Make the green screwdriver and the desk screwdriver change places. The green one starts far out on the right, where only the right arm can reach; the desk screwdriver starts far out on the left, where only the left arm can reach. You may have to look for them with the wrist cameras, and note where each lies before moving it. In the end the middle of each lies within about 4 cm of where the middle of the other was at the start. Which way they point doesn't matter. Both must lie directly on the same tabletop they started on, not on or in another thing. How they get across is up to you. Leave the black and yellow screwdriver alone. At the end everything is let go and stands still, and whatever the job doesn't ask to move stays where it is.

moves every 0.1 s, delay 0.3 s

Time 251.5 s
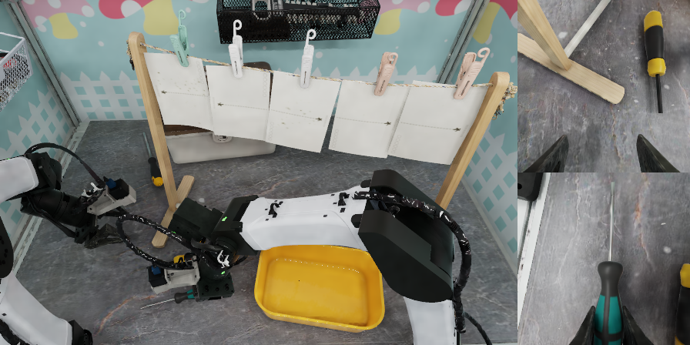C549 R469667319462592488472501596024 L427659355563576518529499404066

R501510499
R502507499
R503506498
R504507498499500499538
R505507497499500499538
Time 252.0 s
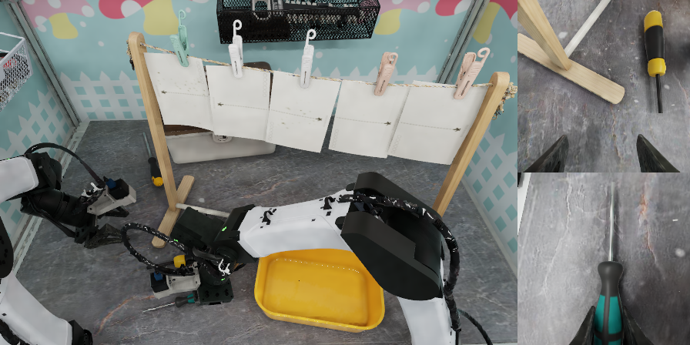C549 R468672320460591488472500596024 L427659355563576518529499404066

R505506498499500499530
R504505498
R504504499
R504504499
R504504499
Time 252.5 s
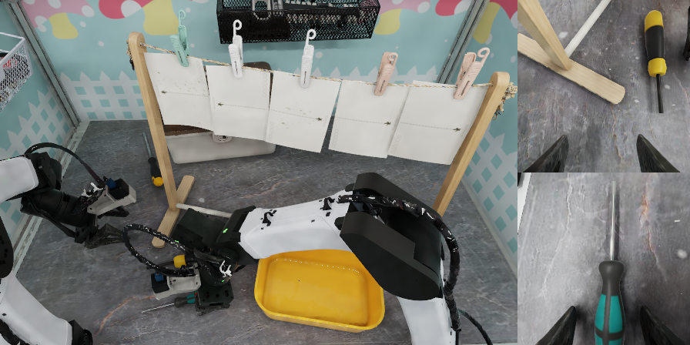C549 R468673319459591488472500596061 L427659355562576518529499404066

R504494499500500498506
R504484500500500498506
R504467501
R503451504
R499446524503500498500
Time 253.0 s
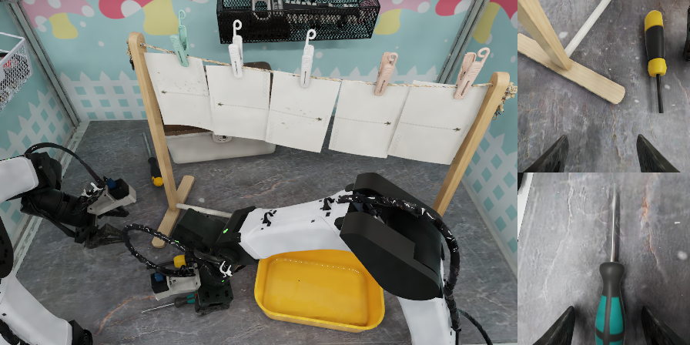C549 R468673319459590487472501596064 L427659355562576518529499404066

R496446544505500498500
R499461555505500497500
R508485556503500493500
R515508541500499489500
R514514528499498489500
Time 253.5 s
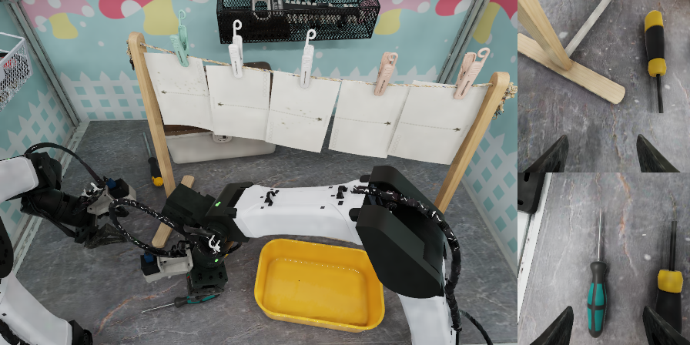C549 R465658326460591488472500596066 L427659355562576518529499404066

R510506516500497492500
R506496509502497496500
R503492505503498498500
R502492504
R501491505
